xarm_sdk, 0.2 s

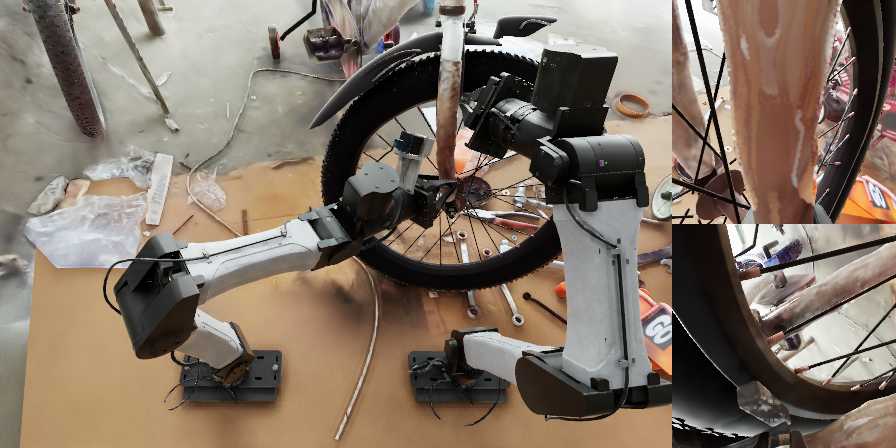R 296 -170 447, 87 26 -42, -49 33 -80, 11. L 248 -162 311, 53 -84 -11, -75 -52 41, 26. Camera -176 40 843, 54 -2 -84, 0 -100 2
right.set_servo_cartesian([296.1, -169.9, 446.8, -117.6, 24.7, -85.7])
right.set_gripper_position(98)
left.set_servo_cartesian([247.6, -162.4, 311.2, 104.9, -64.6, 18.4])
left.set_gripper_position(230)

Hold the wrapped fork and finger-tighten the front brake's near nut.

right.set_servo_cartesian([297.6, -168.0, 445.2, -119.4, 31.1, -89.0])
right.set_gripper_position(208)
left.set_servo_cartesian([252.1, -160.8, 319.0, 101.2, -65.8, 22.7])
left.set_gripper_position(165)
